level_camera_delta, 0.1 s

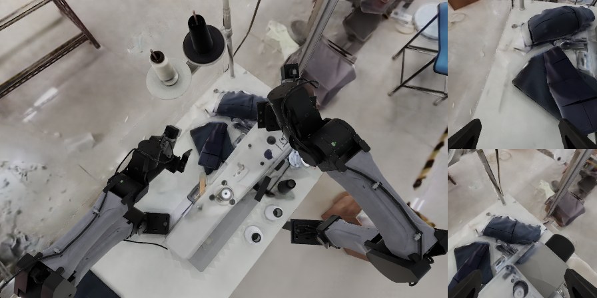R 130 584 272, -6 71 71, 100 -1 9, 90. L -170 780 216, 38 66 65, 86 1 -50, 88. Camera 890, -2 97 25, 100 2 0

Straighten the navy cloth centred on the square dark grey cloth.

R500500500500500500501 L532494512489495506501
